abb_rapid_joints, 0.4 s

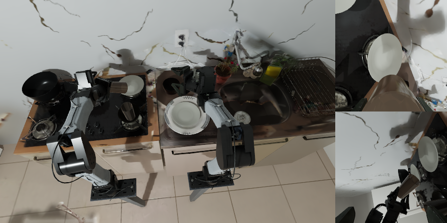R joints 2 84 56 14 -43 90, 421 -103 277, 68 71 -18, -25 0 -97, 86. L joints 5 91 73 -23 16 -64, 455 223 213, 74 -22 -63, 53 -38 75, 55. Camera -150 -34 902, 53 -3 -85, -10 -99 -3
T_ROB_R: MoveAbsJ [1.6,83.5,55.6,13.7,-43.4,90.4], vmax, fine, tool0;
T_ROB_R: g_MoveTo 85.5;
T_ROB_L: MoveAbsJ [5.1,91.3,73.0,-23.2,16.2,-63.5], vmax, fine, tool0;
T_ROB_L: g_MoveTo 54.6;

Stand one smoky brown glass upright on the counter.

T_ROB_R: g_MoveTo 86.2;
T_ROB_L: MoveAbsJ [-6.8,97.6,76.3,-9.4,35.1,-86.2], vmax, fine, tool0;
T_ROB_L: g_MoveTo 13.9;
